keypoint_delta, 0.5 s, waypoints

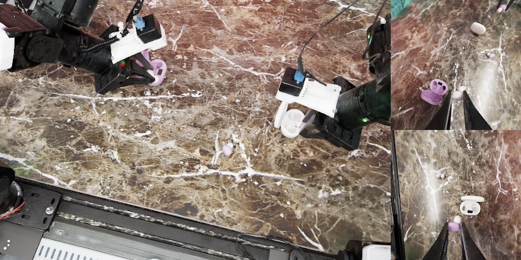R 191 602 280, -43 90 12, 35 4 94, 19. L -89 596 384, 69 71 13, 17 1 -99, 19. Camera 700, 0 91 42, 100 0 0

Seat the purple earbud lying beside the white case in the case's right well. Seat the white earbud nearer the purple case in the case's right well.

R479447522546518509569519483 L535443504437541553413537534
